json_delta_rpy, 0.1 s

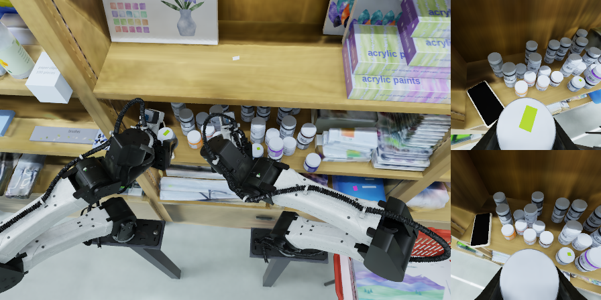R 206 -44 242, 80 27 -53, 28 -96 -7, 47. L 205 114 241, 81 -28 -52, -29 -95 5, 47. Camera -214 -112 946, 49 8 -87, 9 -100 -4

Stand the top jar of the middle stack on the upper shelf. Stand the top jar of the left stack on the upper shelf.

{"right": {"position": {"x": 0.4, "y": 0.3, "z": 22.3}, "rotation": {"roll": 0.3, "pitch": 0.0, "yaw": 0.2}, "grip": 0.03}, "left": {"position": {"x": 0.1, "y": 4.9, "z": 23.3}, "rotation": {"roll": 0.0, "pitch": -0.3, "yaw": 0.8}, "grip": 0.02}}
